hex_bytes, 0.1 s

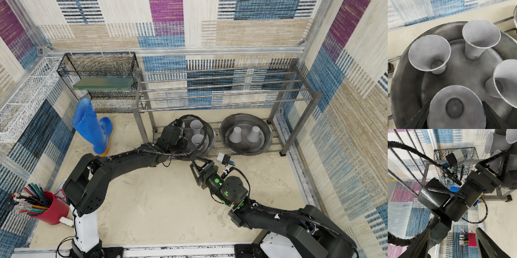R -9 667 380, -69 -6 72, -5 100 4, 61. L -75 777 556, 26 64 72, 94 -1 -33, 60. Camera 885, -1 78 63, 100 1 0

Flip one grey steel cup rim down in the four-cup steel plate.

80080080080080080059B83D8027D07FA8237F86BB
